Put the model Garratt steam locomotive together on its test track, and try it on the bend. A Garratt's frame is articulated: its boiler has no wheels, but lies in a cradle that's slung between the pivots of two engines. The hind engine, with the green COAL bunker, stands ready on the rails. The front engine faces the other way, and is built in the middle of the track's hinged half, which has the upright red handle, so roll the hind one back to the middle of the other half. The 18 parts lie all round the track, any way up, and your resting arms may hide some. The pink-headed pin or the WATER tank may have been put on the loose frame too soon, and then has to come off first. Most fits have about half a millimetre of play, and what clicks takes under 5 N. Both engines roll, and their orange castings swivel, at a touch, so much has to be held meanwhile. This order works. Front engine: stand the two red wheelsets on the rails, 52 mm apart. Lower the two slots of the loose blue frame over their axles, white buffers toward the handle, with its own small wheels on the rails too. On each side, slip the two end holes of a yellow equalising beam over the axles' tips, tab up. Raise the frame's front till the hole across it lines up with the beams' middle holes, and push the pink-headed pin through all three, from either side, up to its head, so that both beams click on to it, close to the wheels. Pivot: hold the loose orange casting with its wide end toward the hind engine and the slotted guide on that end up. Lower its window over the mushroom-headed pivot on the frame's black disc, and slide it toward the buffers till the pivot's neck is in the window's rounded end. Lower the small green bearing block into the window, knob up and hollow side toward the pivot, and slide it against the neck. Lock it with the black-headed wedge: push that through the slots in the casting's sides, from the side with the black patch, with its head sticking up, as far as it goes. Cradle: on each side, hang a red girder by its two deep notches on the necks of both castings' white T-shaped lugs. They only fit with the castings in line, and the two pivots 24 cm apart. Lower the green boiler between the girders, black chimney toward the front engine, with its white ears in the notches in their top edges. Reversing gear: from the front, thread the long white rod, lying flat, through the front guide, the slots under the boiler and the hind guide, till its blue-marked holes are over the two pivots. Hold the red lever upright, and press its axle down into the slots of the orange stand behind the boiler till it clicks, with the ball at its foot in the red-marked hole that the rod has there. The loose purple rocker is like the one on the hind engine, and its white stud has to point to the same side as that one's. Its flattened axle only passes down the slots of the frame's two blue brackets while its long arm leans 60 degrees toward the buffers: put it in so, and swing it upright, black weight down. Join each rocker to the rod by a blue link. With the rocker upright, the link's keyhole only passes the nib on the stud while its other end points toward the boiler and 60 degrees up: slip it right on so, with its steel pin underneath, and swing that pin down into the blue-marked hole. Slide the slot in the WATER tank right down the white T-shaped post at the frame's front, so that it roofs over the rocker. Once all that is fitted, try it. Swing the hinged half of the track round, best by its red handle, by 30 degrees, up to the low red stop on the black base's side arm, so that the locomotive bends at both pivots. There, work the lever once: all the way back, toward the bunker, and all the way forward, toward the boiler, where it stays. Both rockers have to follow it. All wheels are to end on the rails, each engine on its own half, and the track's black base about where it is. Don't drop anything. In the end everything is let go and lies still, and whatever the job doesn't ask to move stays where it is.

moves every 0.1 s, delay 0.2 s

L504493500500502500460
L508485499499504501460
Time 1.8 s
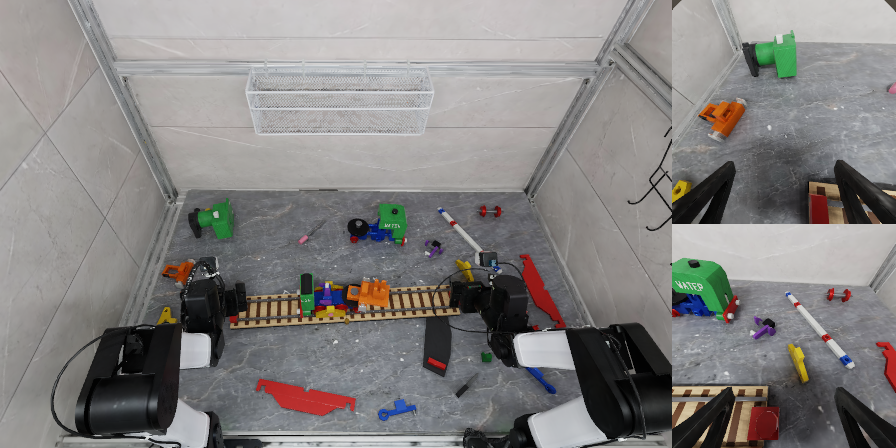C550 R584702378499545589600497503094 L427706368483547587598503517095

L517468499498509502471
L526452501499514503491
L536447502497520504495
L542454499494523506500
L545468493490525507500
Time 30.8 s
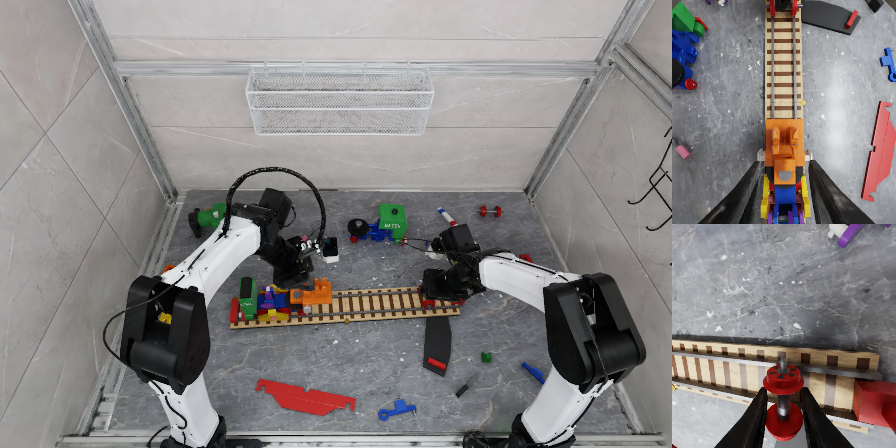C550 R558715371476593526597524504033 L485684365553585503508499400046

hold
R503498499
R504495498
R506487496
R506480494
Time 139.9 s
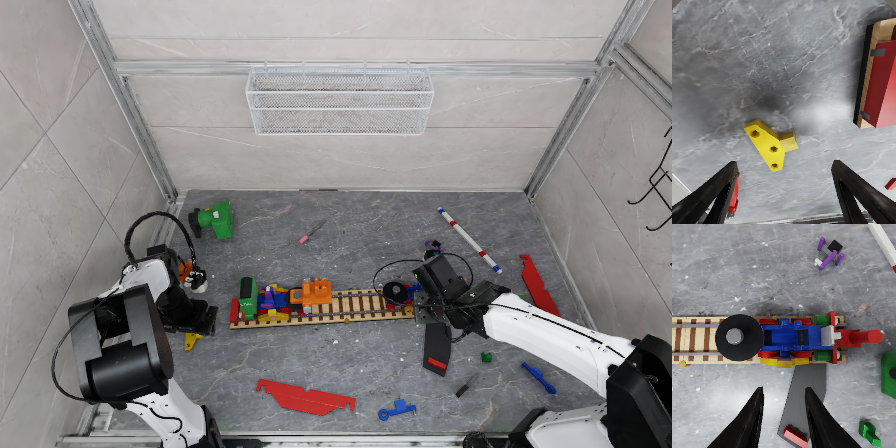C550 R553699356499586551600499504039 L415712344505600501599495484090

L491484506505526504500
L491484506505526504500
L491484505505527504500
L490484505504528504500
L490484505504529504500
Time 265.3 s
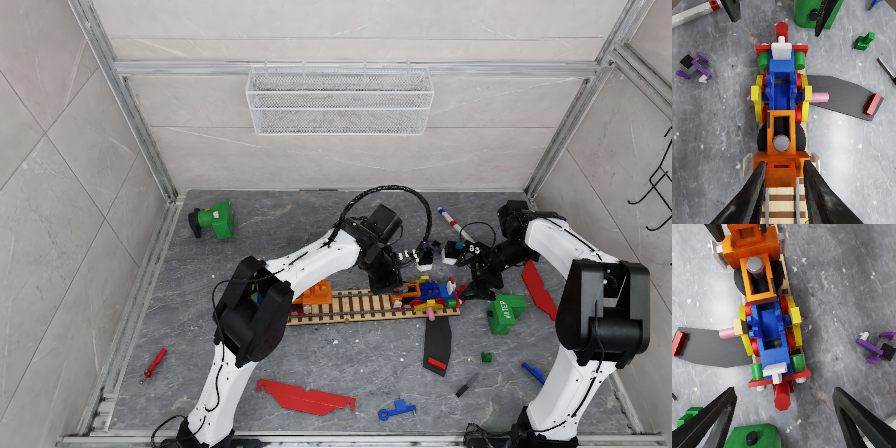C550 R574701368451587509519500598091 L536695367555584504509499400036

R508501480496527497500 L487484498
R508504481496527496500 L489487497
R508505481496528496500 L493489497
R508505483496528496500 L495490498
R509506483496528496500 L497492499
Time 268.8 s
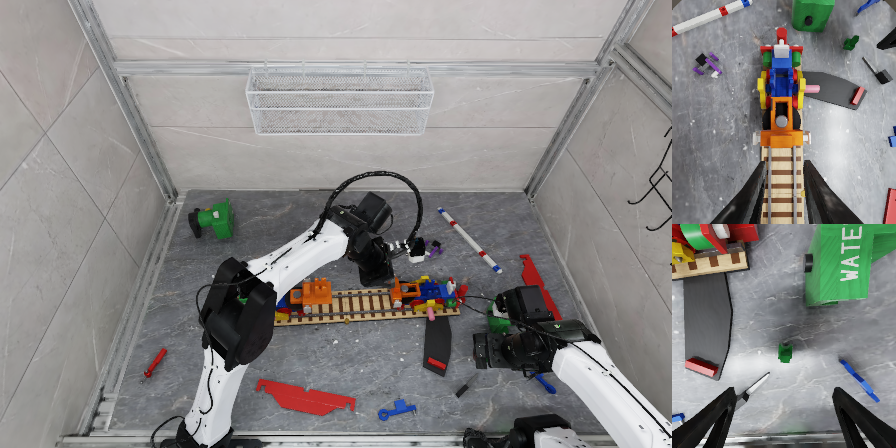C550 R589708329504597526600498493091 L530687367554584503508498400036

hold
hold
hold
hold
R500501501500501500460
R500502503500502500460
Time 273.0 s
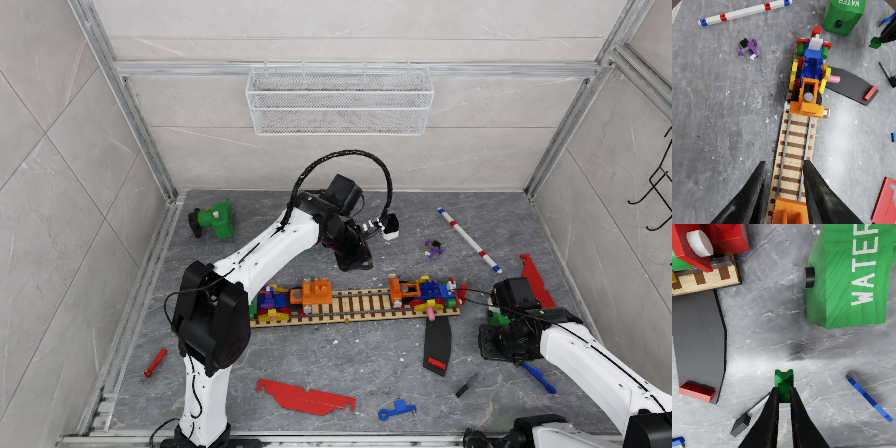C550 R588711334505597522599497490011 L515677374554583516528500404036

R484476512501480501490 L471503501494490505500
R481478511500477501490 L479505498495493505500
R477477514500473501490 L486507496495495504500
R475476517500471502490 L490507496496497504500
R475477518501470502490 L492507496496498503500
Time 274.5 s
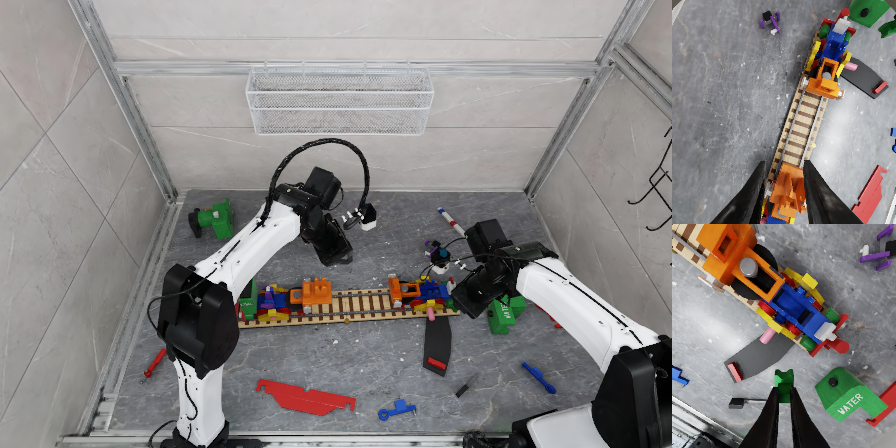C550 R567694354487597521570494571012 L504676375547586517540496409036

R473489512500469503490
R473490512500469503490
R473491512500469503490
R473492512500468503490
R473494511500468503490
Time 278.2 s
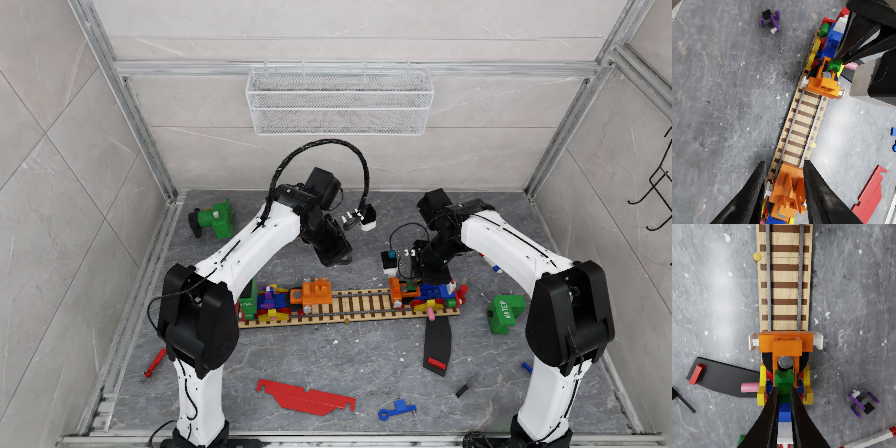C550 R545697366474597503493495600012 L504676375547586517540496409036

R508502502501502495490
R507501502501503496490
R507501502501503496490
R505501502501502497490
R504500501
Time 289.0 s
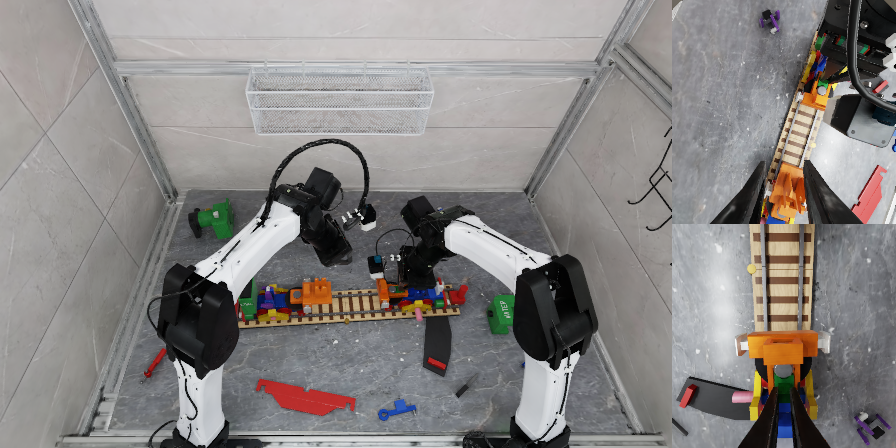C550 R539703366473596502495496600012 L504676375547586517540496409036

R498503499
R498503499
R498503499
R497503499
R495503499
R493504498
R492505498
R493505498
R494504498
R494504498
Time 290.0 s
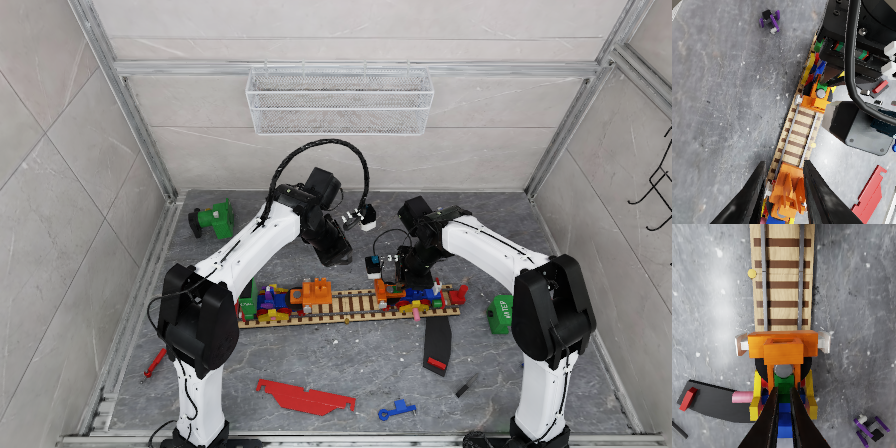C550 R537703366473596503494496600012 L504676375547586517540496409036

R494504498
R494505498
R495506498
R496506498
R497505498
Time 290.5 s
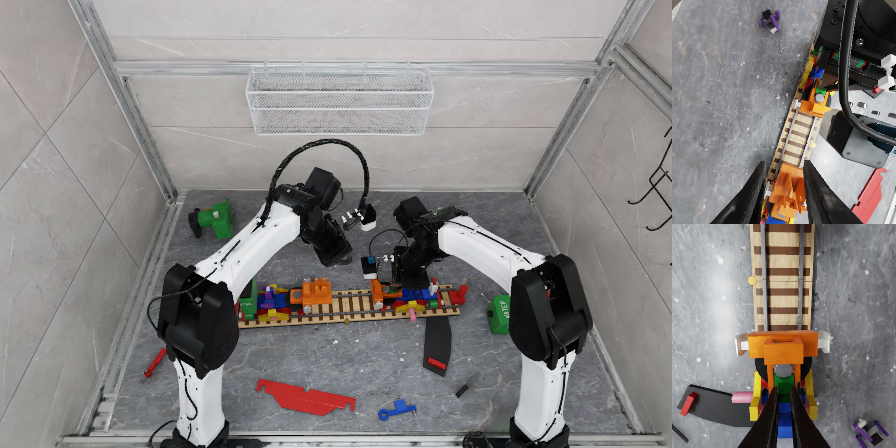C550 R534703366472596503494496600012 L504676375547586517540496409036

R498505498
R498505498
R499505498
R500505498
R499505498
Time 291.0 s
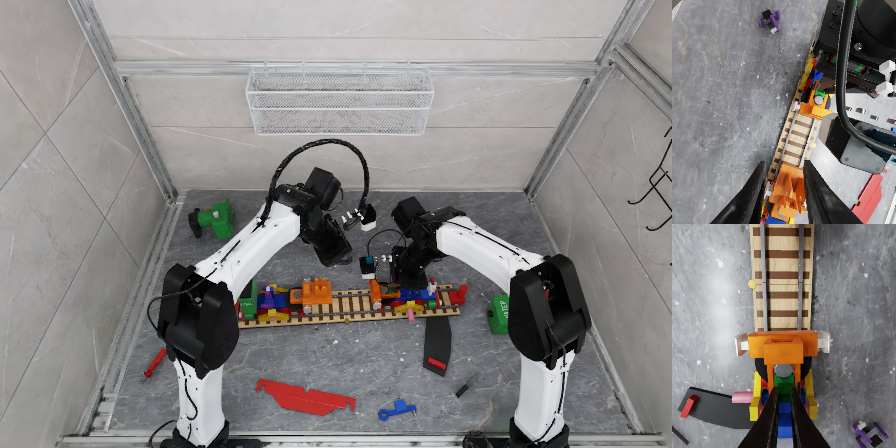C550 R534703366472596503495495600012 L504676375547586517540496409036

R499505498
R500505498
R500505498
R497505498
R495505498
R493506497
R492507497
R493507497
R493507497
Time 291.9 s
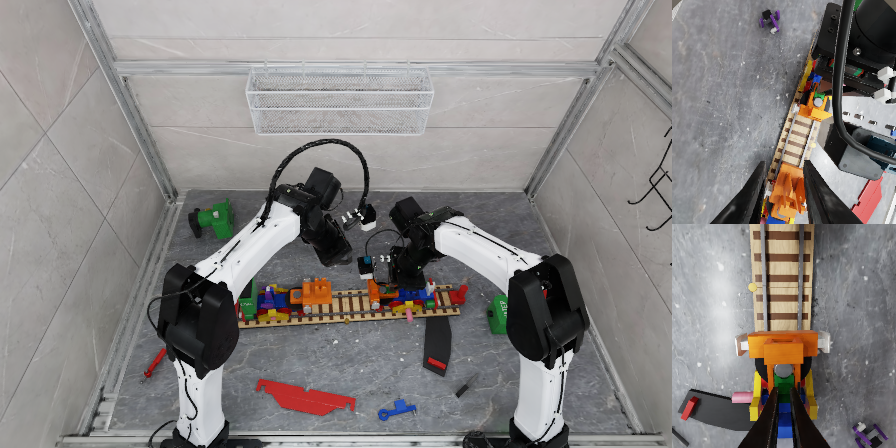C550 R532703366472596503494495600012 L504676375547586517540496409036

R494507497498500498490
R495506497498500498490
R495508497497500498490
R494509497497500498490
R495508497497500498490
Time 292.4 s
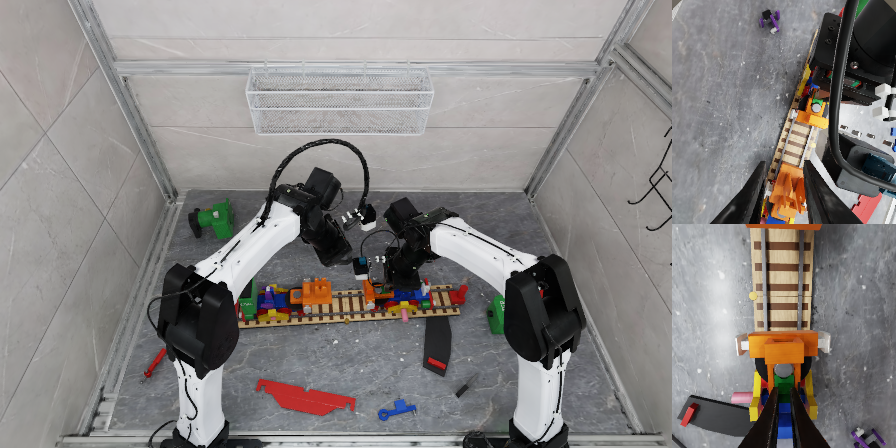C550 R530703366472596503494495600012 L504676375547586517540496409036

R496508497497500498490
R498508497497500498490
R500508497497500498490
R500508497497500498490
R500508497497500497490
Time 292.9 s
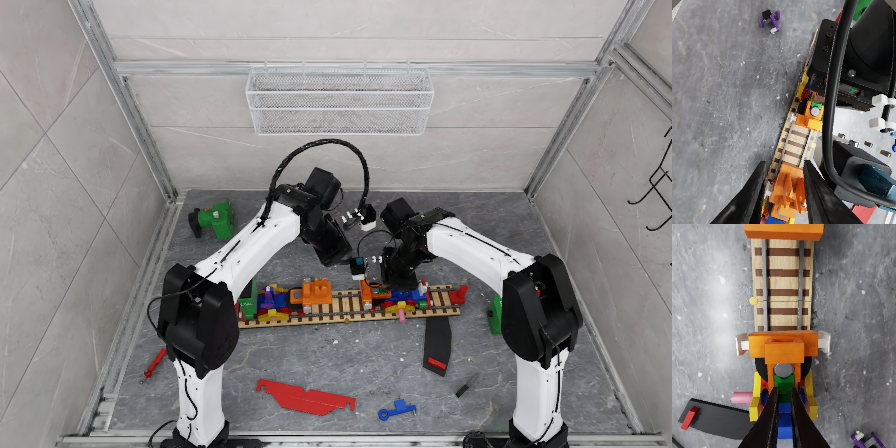C550 R528703366472596503494495600012 L504676375547586517540496409036

R500508497497500497490
R500508497497500498490
R500508497498500498490
R500508497498500498490
R500508497498500498490
R498508496498500498490
R496508496497500498490
R494509496497500498490
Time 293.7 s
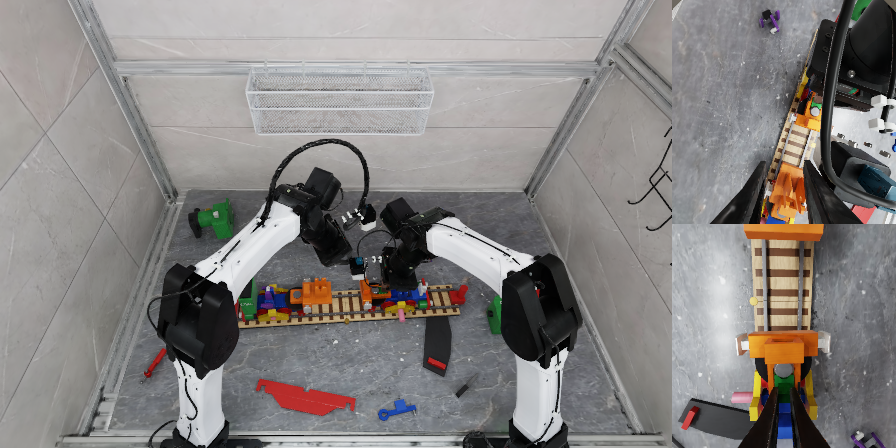C550 R528703366472596503494495600012 L504676375547586517540496409036

R492510496497500498490
R494510496497500497490
R496510496497500497490
R499510496497501497490
R501510496497501497490
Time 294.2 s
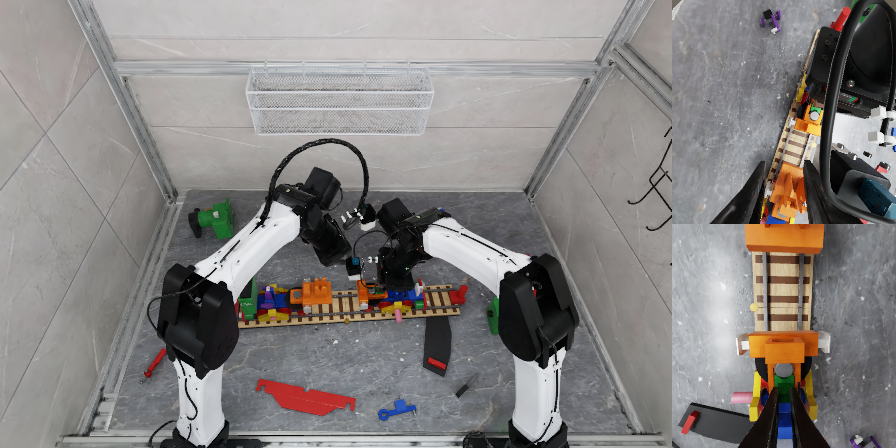C550 R525703365471596503493495600012 L504676375547586518541496409036

R502510496497501497490
R502510496497501497490
R502510496497501497490
R502510496497501497490
R505510496497501497490
R507510497497501497490
R511510497497501497490
R513510496497500497490
R520510496497500497490
R527510496497500497490
R533510496497500496490
R537510496497500494490
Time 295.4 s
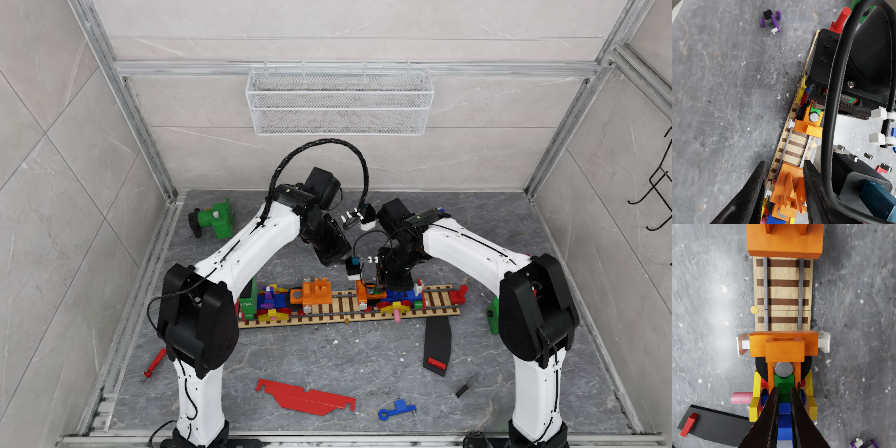C550 R526703365469595503493495600012 L504676375547586518541496409036

R536509496497500494490
R533509495498499494490
R531509495498499494490
R529509495498499494490
R524509495498499494490
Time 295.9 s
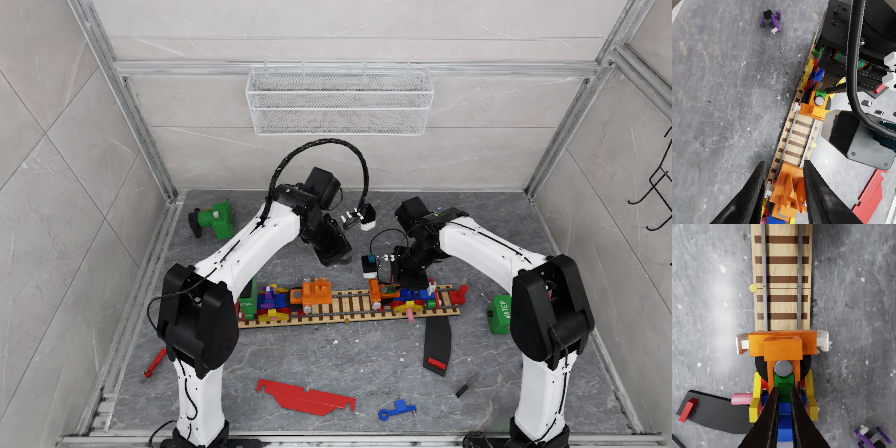C550 R535703366468595503495496600012 L504676375547586518541496409036

R521508495498499494490
R520507495498499494490
R518504494498499494490
R516501494498499494490
R515498494498499494490
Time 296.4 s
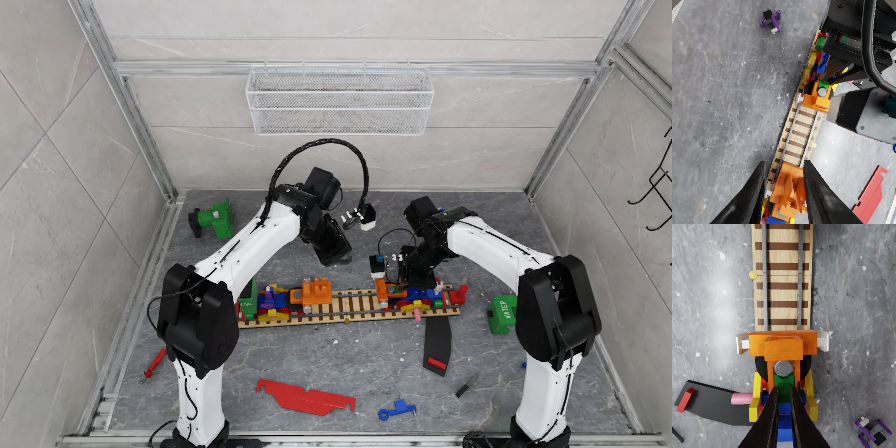C550 R538703366468595502494496600012 L504676375547586518541496409036

R514496494498500494490
R514496494498500494490
R514496495498500494490
R513496496499500495490
R511496495498500496490
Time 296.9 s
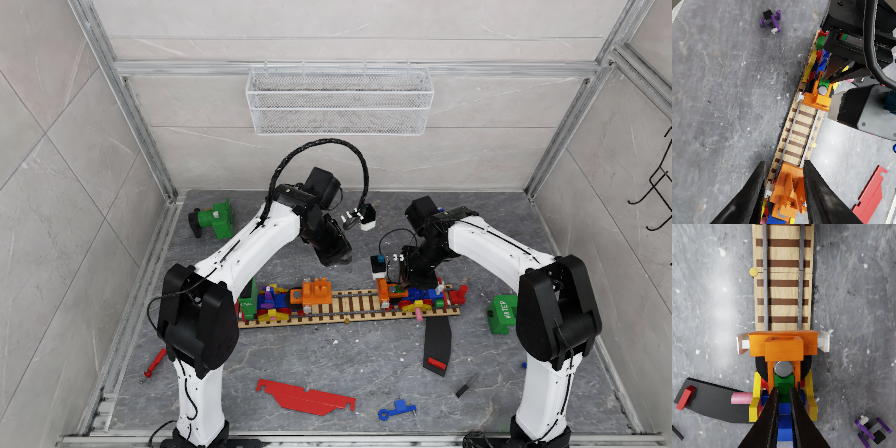C550 R539703366470595502494496600012 L504676375547586518541496409036

R510496495498500496490
R510496495498500496490
R510496495498500496490
R510496494498500496490
R510496495498500496490
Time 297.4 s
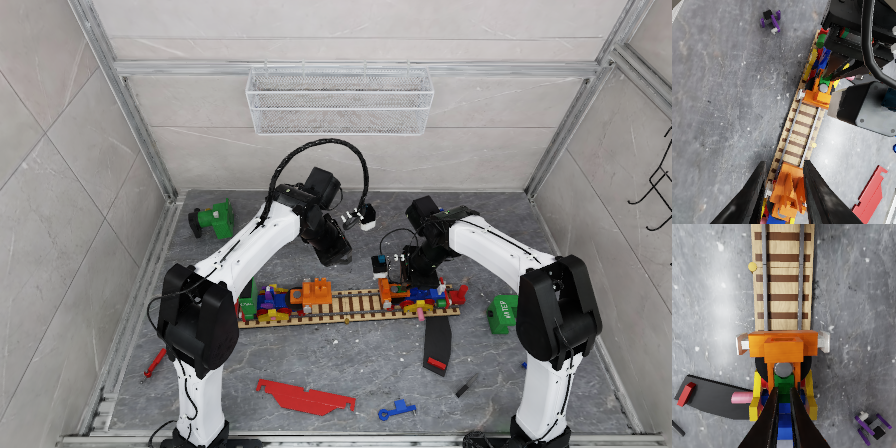C550 R540703366471596502494496600012 L504676375547586518541496409036

R508496496499500497490
R506496496
R501496496
R498496496
R498496497
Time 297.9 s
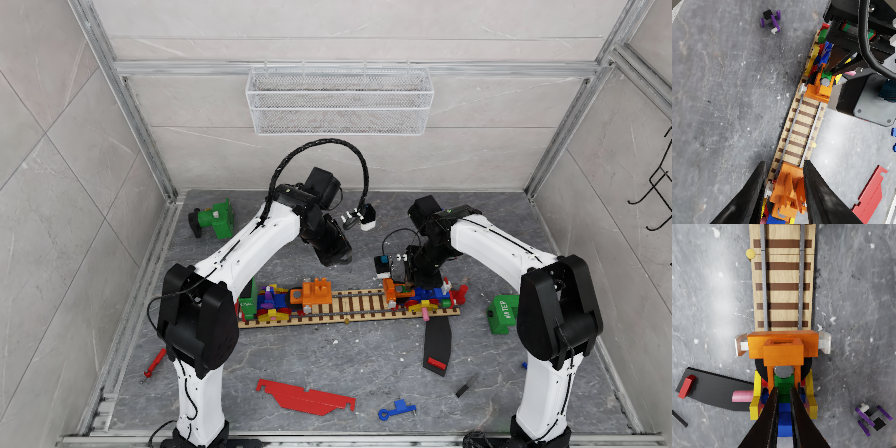C550 R543703367475597502494496600012 L504676375547586518541496409036

R498496497
R498496497
R498496498
R498496498
R498495498
R498494499
R498493499
R498492499
R498491499
R498490499
R498489499
R498488500
R498489500
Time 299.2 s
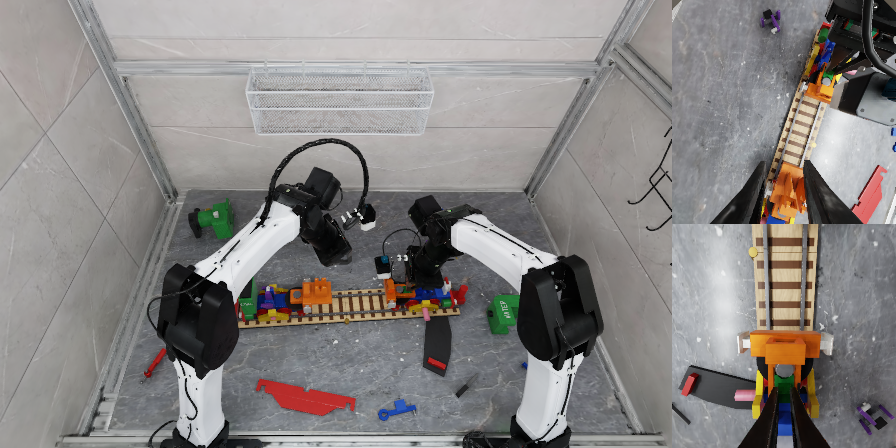C550 R543702366475597501494497600012 L504676375547586518541496409036

R498490500
R497492500
R497492500
R497492500
R497493500
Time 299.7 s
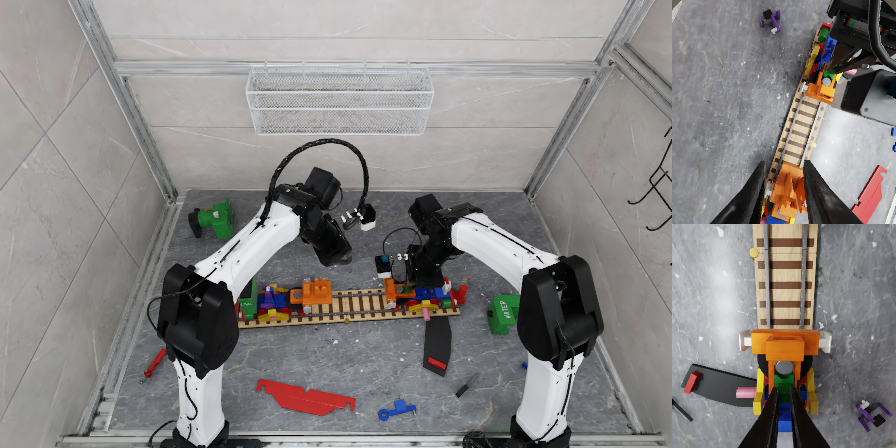C550 R543701366475597501494497600012 L504676375547586518541496409036

R497494500
R497495500
R497497501
R497500501
R496503508503499502490
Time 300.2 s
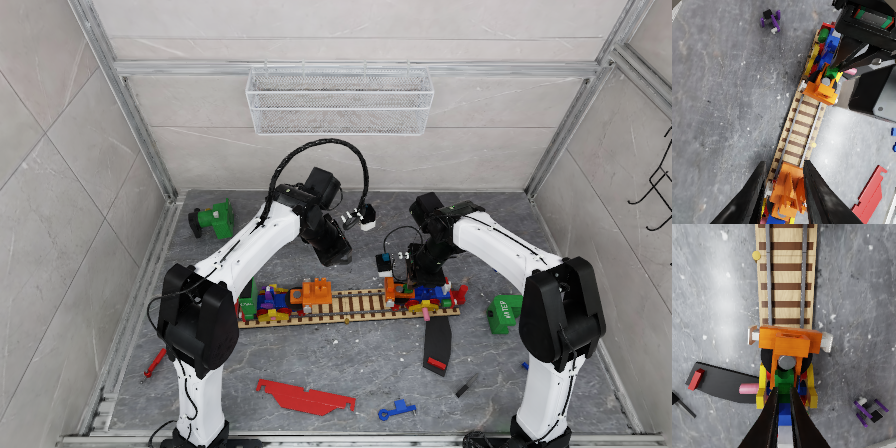C550 R544699363476597499494500600012 L504676375547586518541496409036

R496503511504500502490
R496503511504500501490
R497503509503500501490
R498504506
R499504504
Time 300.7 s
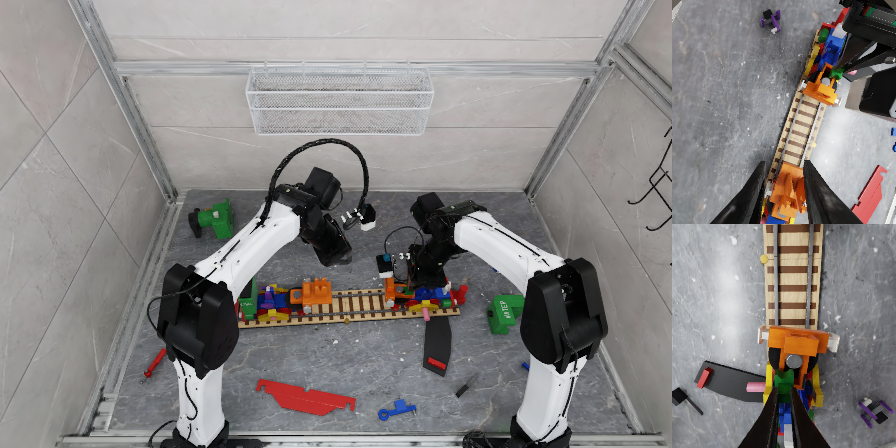C550 R543699364474597500494498600012 L504676375547586518541496409036

R500504502
R500504500
R501504499
R501504499
R501504499
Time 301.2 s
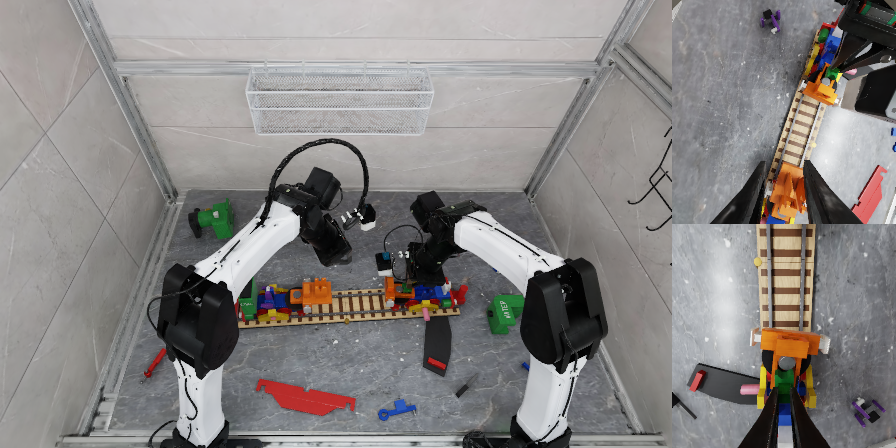C550 R542699366473596502494496600012 L504676375547586518541496409036

R501503499
R501503499
R501503499
R501503499
R501503499
R502503499
R502503499
R502503499
R502503499
R503503499499502498490
R503502499499504498490
R503502499499507498490
R504502499500510498490
R504502499500511498490
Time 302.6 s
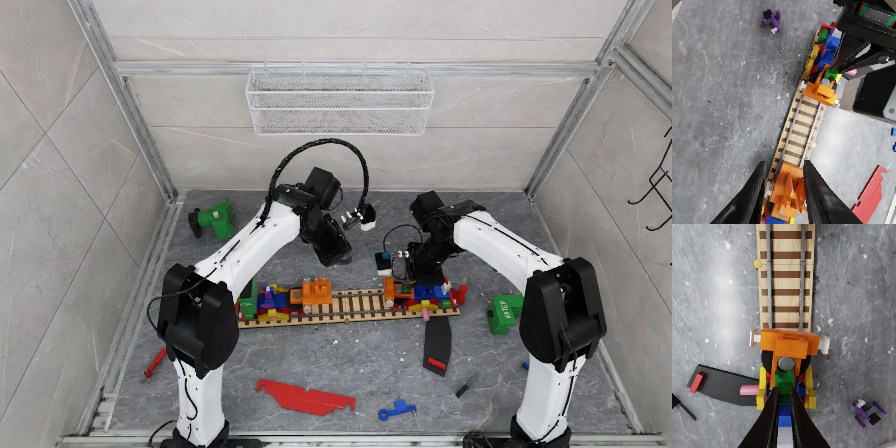C550 R542699366473596502495497600012 L504676375547586518541496409036

R505502499500511498490
R505502499501508498490
R505502499501506498490
R505502500502504498490
R505502500502503498490
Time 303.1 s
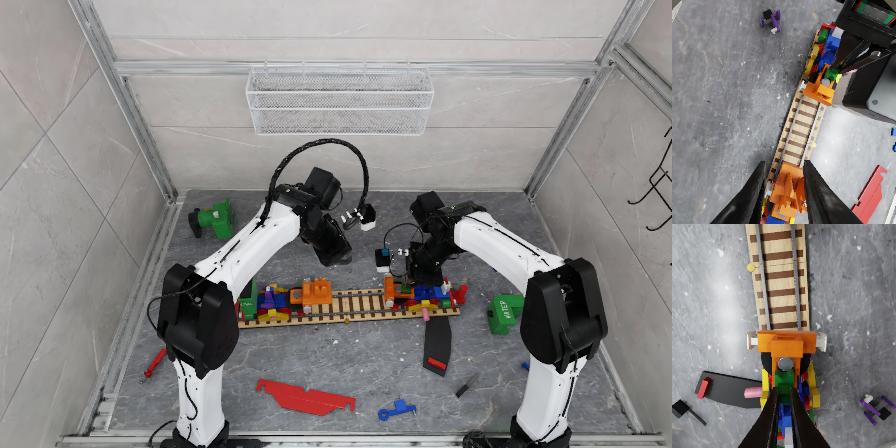C550 R542699366473596502504499600012 L504676375547586518541496409036

R505502499502503498490
R504502499502502498490
R504502500502502498490
R505502500502502498490
R504496499502502498490
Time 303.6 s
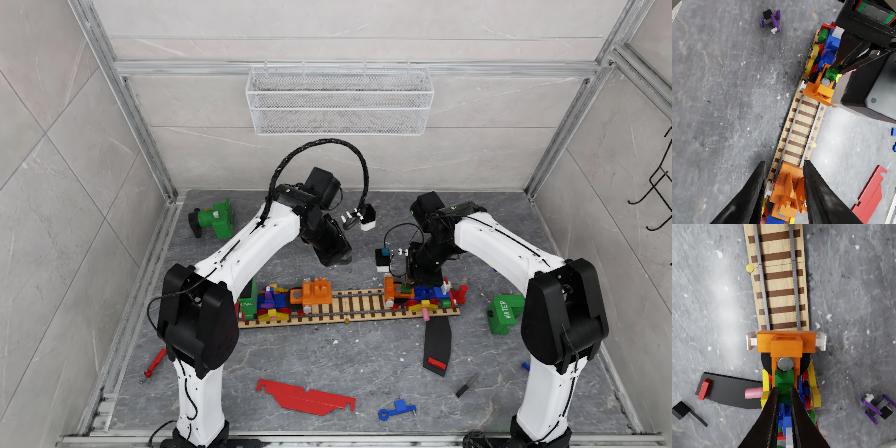C550 R542699366473596502505499600012 L504676375547586518541496409036

R504491499502502498490
R504488498502502498490
R504484498502502498490
R504484498502502498490
R503484499502502498490
R501484501503502500490
R499484502503502501490
R499485502503501501490
R499485502504501501490
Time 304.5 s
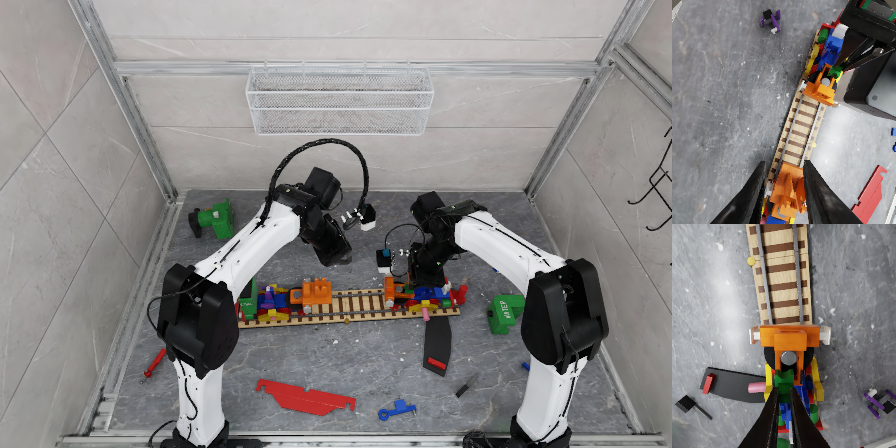C550 R544698365476597501506500600012 L504676375547586518541496409036

R499487502504501501490
R499489501503501501490
R499489501503501501490
R499490501
R499493501
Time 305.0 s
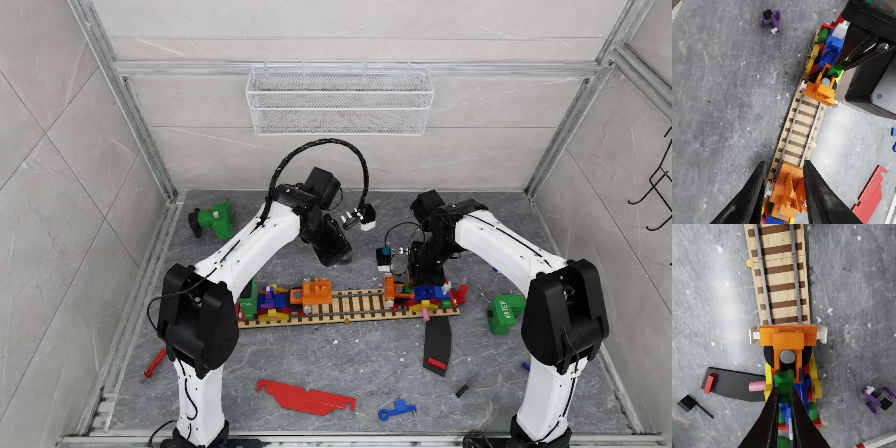C550 R543696365476597502507499600012 L504676375547586518541496409036

R500497501
R500501500
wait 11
R500495500
R499490499
R499488500500499498490
R499489501500500495490
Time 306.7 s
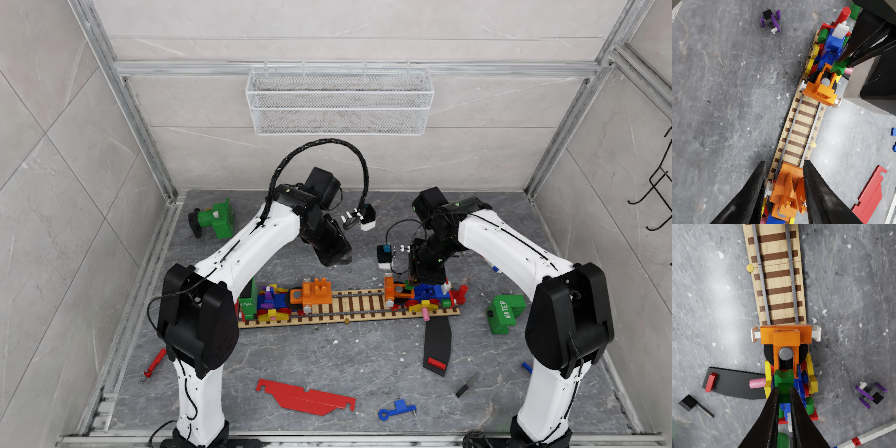C550 R543694365475597505507497600012 L504676375547586518541496409036

R500496500499500494490
R502503500497501493490
R504514499496501494490
R504520500496501495490
R503520499497501497490
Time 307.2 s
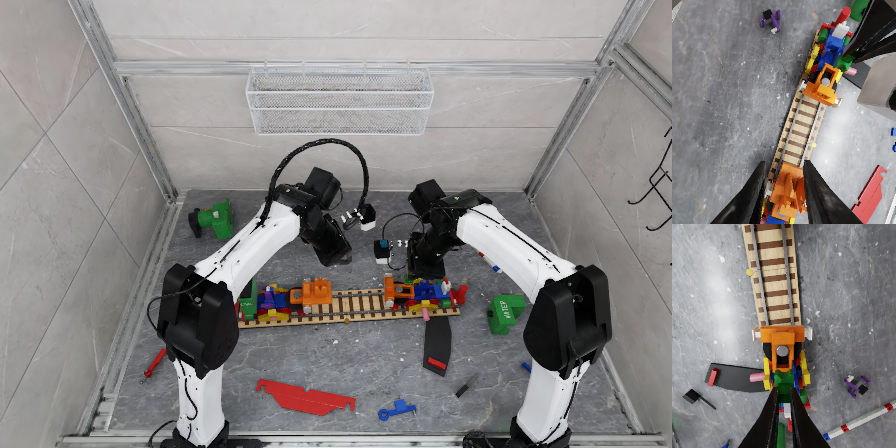C550 R542690366479597507506494600012 L504676375547586518541496409036

R502521499497501497490
R502522498497500498490
R501522499497500498490
R501522499497500499490
R501521500
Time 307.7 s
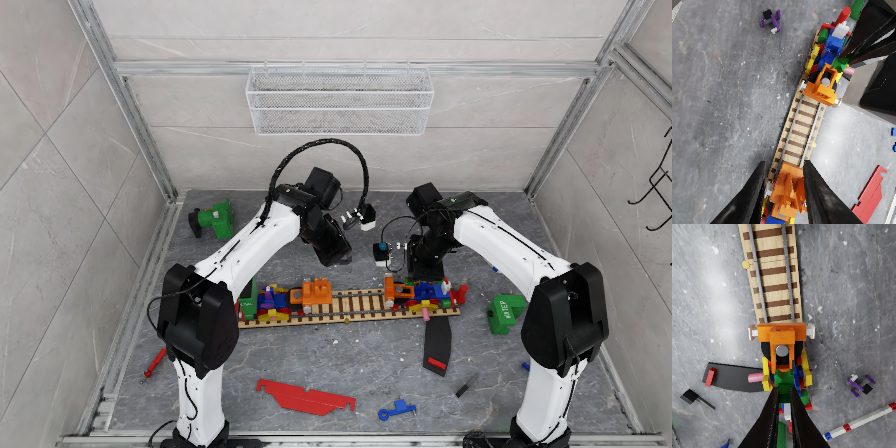C550 R543693366481598506507495600012 L504676375547586518541496409036

R501522499
R501520499497500499490
R501518499497500499490
R501515499497500499490
R501515499497500499490
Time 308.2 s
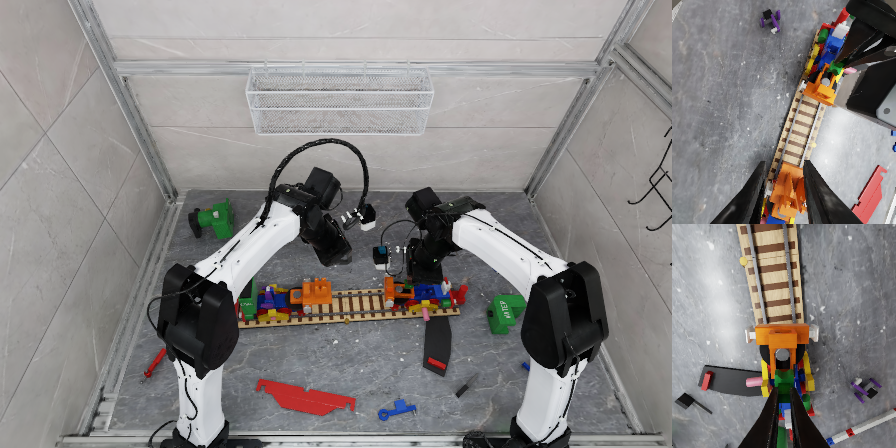C550 R543695366481598507507495600012 L504676375547586518541496409036

R501515498497500498490
R501515498497500498490
R502513498497500498490
R501508499
R500502500
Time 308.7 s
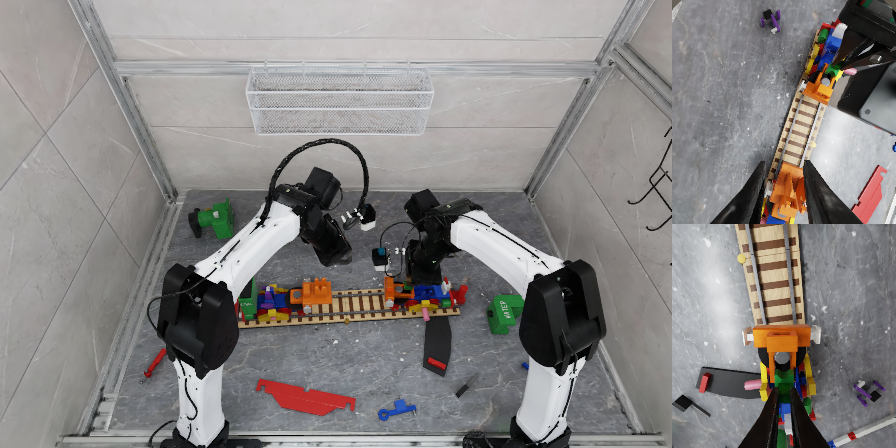C550 R543698366482598505507497600012 L504676375547586518541496409036

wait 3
R499499500500499504490
R497498502501499508490
R498499501501499509490
R497497501501499510490
R498496502502499508490
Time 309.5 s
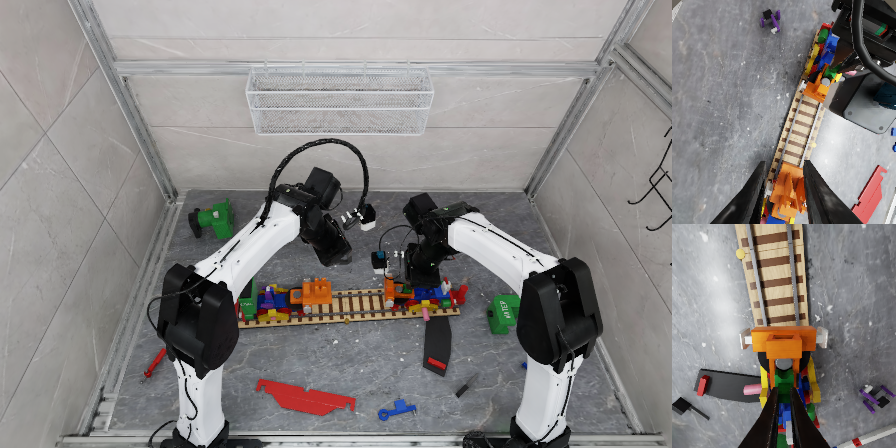C550 R543701366480598504507498600012 L504676375547586518541496409036

R498496501502498506490
R499496500501496504490
R499496499501495504490
R500496499500493504490
R500497499500491504490
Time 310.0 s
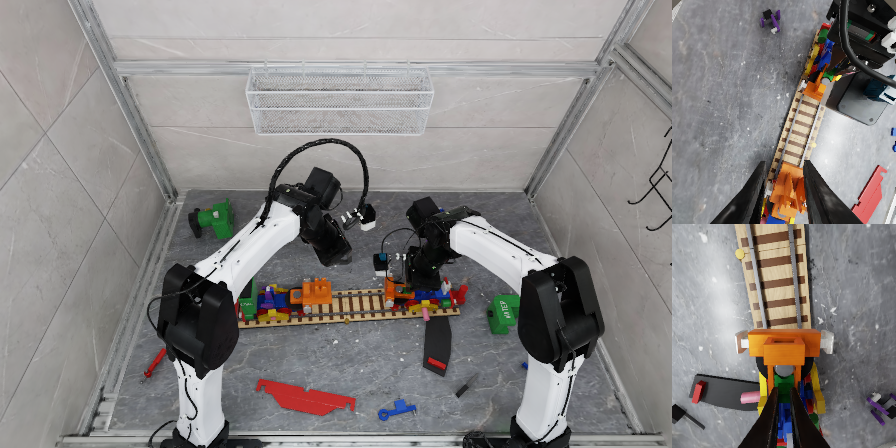C550 R543703366478597503506498600012 L504676375547586518541496409036

R500498500500490503490
R500499502499491503490
R499499501499493503490
R500498501498495502490
R500498501499497502490
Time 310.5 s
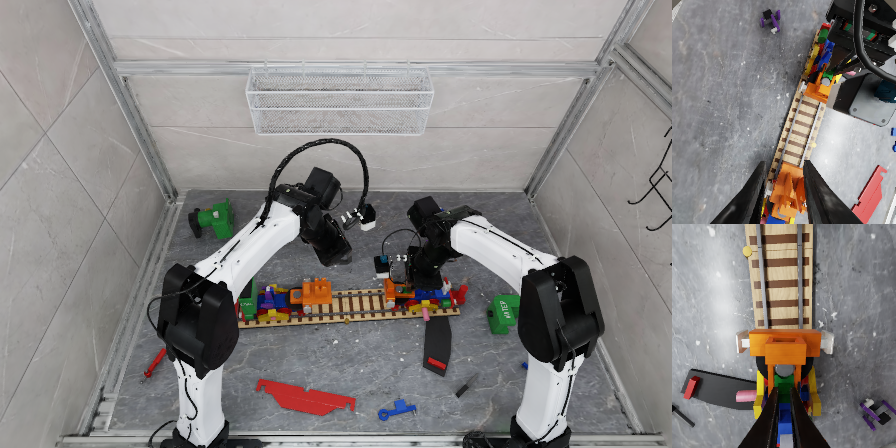C550 R543703366476597502498497600012 L504676375547586518541496409036

R500498501499498502490
R500498501499498502490
hold
hold
hold
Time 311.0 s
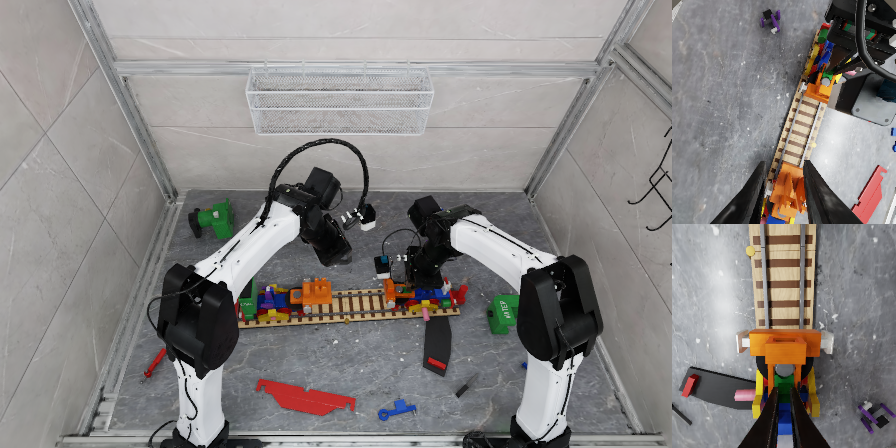C550 R543703366475597501495497600012 L504676375547586518541496409036

hold
hold
hold
hold
hold
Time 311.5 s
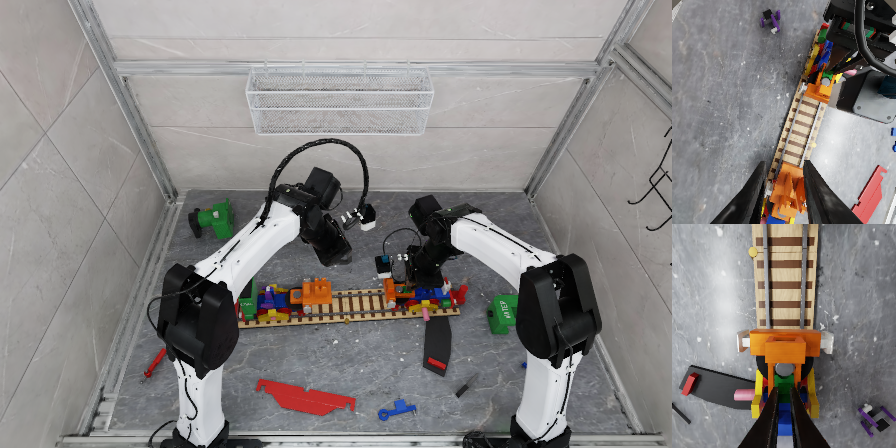C550 R543703366474597500494498600012 L504676375547586518541496409036

hold
R498499499
R496499499
R495499499
R493499499
R493499499
R493500500
R492500499
R491500499
R491500499
R491501499
R493501499
